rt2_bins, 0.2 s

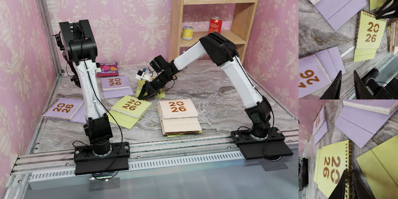R 344 124 18, -1 75 -67, 65 -50 -57, 16. L 298 352 108, -11 -36 -93, -49 -79 37, 28. Camera -635 224 657, 83 -12 -55, -14 -99 0

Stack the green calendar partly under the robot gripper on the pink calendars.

0 131 126 137 135 128 128 255 128 128 128 128 128 128 177
